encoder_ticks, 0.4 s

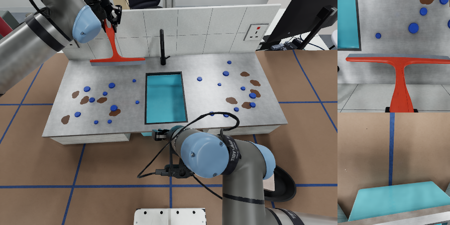R joints 13 -55 109 -84 70 -100, 373 -10 159, 50 18 -85, -3 98 19, 87. L joints -62 -144 -81 -85 -119 131, 740 221 330, 26 2 -96, -3 100 1, 35. Camera 154 -2 700, 49 0 -87, -2 -100 -1
2201,1424,3285,1091,2848,906,87,1348,415,1121,1080,698,3538,35

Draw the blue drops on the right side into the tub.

2201,1424,3285,1091,2848,906,87,1347,412,1117,1087,698,3539,0
